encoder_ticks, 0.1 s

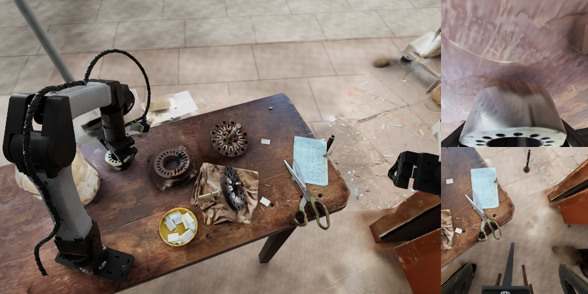R joints -14 78 98 -84 -7 -12, 277 -357 310, 44 1 -90, 0 -100 -2, 93. L joints 10 112 78 -69 -7 36, 292 381 51, -25 8 -96, -45 -89 4, 82. Camera -48 -48 772, 53 15 -83, 27 -96 0
1891,2937,3159,1091,1970,1914,93,2157,3325,2932,1262,1969,2459,82

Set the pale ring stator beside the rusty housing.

1891,2937,3159,1091,1970,1914,93,2050,3149,2777,1306,1919,2634,62
